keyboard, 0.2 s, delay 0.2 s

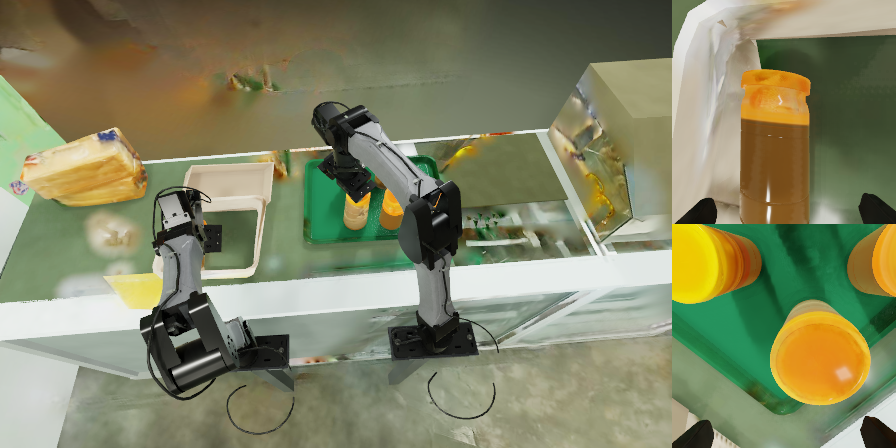R 13 724 533, 1 99 17, 68 12 -72, 89. L -379 794 425, -32 83 45, 95 28 15, 85. Camera 897, -2 86 50, 100 2 0

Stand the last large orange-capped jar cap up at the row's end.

R> a5 r3 k1 j2 L> d1 r1 w1 x1
